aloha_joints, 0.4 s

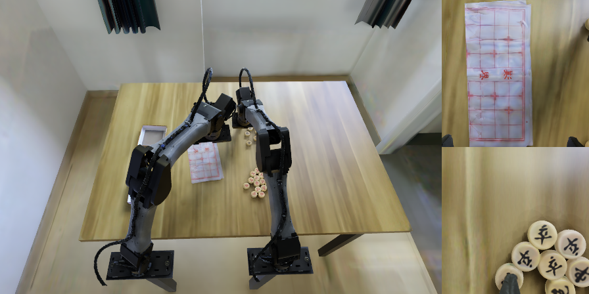R joints 9 145 123 -43 2 9, 580 -144 24, 41 3 -91, 0 -100 -3, 0. L joints -35 119 109 -63 -15 -39, 410 -6 156, 39 4 -92, 10 -99 0, 92. Camera -157 -13 932, 56 -3 -83, -3 -100 2
[-0.615, 2.081, 1.911, -1.100, -0.263, -0.676, 0.99, 0.160, 2.532, 2.144, -0.754, 0.036, 0.152, 0.00]

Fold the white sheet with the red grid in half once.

[-0.615, 2.081, 1.911, -1.100, -0.263, -0.676, 1.00, 0.150, 2.495, 2.099, -0.834, 0.047, 0.148, 0.00]
